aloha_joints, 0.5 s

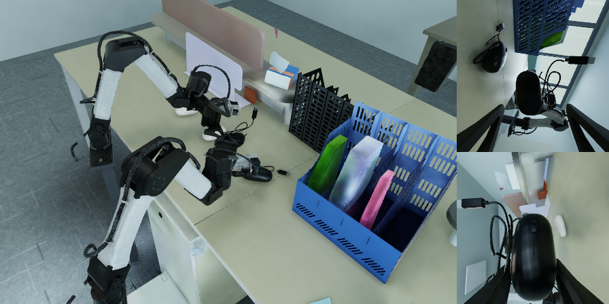R joints 31 125 63 58 -38 97, 411 62 139, 35 94 -7, -19 0 -98, 59. L joints -3 113 54 42 66 -82, 430 135 154, 35 -93 -12, 16 -7 98, 94. Camera 159 -808 911, 21 71 -67, 96 -29 0
[-0.048, 1.973, 0.942, 0.740, 1.145, -1.432, 1.00, 0.543, 2.190, 1.096, 1.015, -0.668, 1.698, 0.63]

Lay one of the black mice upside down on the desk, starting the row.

[-0.054, 1.983, 0.965, 0.762, 1.186, -1.436, 1.00, 0.540, 2.196, 1.133, 1.081, -0.691, 1.714, 0.20]
